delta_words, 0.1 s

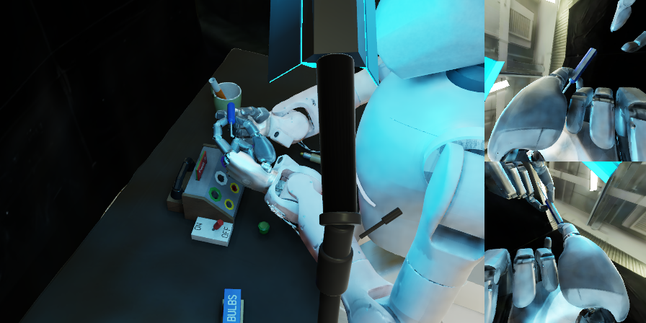R -18 751 844, -18 -69 -70, 95 -31 5, 32, tips -43 -80 198, -38 -118 197, -20 -80 96, 0 -81 91, 19 -87 80. L -23 691 764, -23 -50 84, -97 23 -13, 12, tips -37 89 194, -38 112 195, -19 77 100, 2 78 95, 21 84 84. Camera 984, 0 73 68, 100 0 0

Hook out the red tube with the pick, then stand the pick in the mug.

R right 2 up 21 near 11 tipnear 6 open 4t500501500i500499500 L right 0 close 12t500499500i500500500r500500500
